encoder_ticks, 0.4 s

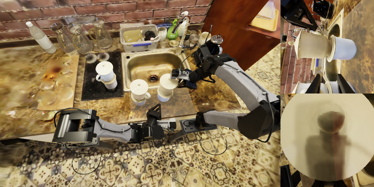R joints 8 66 57 -67 -24 -66, 204 -245 165, 13 45 -88, 98 -22 3, 16. L joints -97 112 56 29 -60 52, 95 -111 135, 81 -55 -21, -31 -8 -95, 30. Camera -119 16 761, 45 -5 -89, -13 -99 -1
2141,2802,2691,1284,1769,1292,16,946,3321,2690,2376,1366,2638,30

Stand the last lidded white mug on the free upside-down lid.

2142,2801,2666,1290,1764,1301,0,946,3321,2690,2376,1366,2638,30
